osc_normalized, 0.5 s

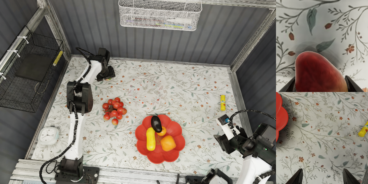R 195 -336 176, 61 20 -77, 53 -82 20, 58. L 573 262 21, 30 -3 -95, 33 -94 13, 64. Camera -80 20 905, 53 3 -84, 8 -100 1

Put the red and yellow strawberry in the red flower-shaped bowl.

[0.000, 0.000, 0.000, 0.000, 0.000, 0.000, -0.22, 0.000, 0.000, 0.000, 0.000, 0.000, 0.000, 0.20]
